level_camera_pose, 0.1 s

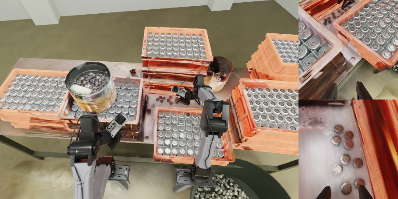R 191 889 604, -57 75 34, 28 -21 94, 39. L -113 694 288, 58 64 51, 66 1 -75, 26. Camera 969, 1 83 55, 100 -1 0
R548722401443575534528479594039 L472674322558564551566501425026

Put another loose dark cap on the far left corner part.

R543729403439572533526479594040
